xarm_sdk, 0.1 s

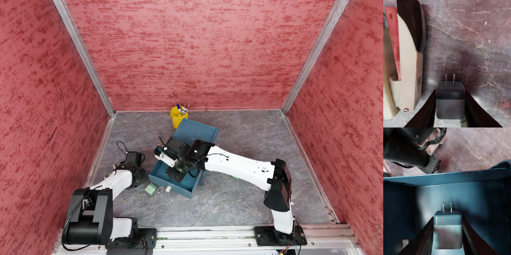R 213 128 182, 22 38 -90, 87 -49 1, 41. L 249 321 15, 32 14 -94, 38 -93 0, 41. Camera -141 57 880, 65 -1 -76, -2 -100 0
right.set_servo_cartesian([212.6, 127.6, 181.7, 179.3, -26.2, 60.9])
right.set_gripper_position(383)
left.set_servo_cartesian([249.2, 321.1, 14.7, -179.8, -20.5, 22.2])
left.set_gripper_position(384)

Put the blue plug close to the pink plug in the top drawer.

right.set_servo_cartesian([216.3, 138.9, 180.5, 179.9, -28.6, 61.8])
right.set_gripper_position(0)
left.set_servo_cartesian([249.1, 321.1, 14.8, -179.7, -20.6, 22.2])
left.set_gripper_position(0)
